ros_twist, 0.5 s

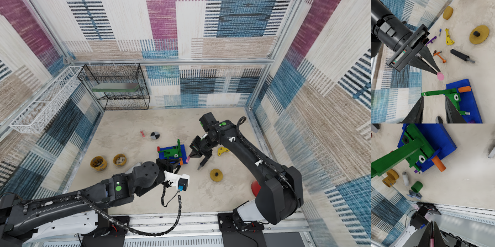R 254 -87 180, -5 60 -80, -55 -69 -48, 3. L 192 -30 229, 60 -68 -43, -55 4 -83, 27. Camera -45 -60 794, 62 -1 -78, -3 -100 -1

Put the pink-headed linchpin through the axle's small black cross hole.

right_twist: {linear: {x: 0.000, y: 0.000, z: 0.001}, angular: {x: 0.00, y: -0.01, z: 0.00}}
right_gripper: {position: 0.000}
left_twist: {linear: {x: 0.000, y: 0.000, z: 0.000}, angular: {x: 0.00, y: 0.00, z: 0.00}}
left_gripper: {position: 0.028}
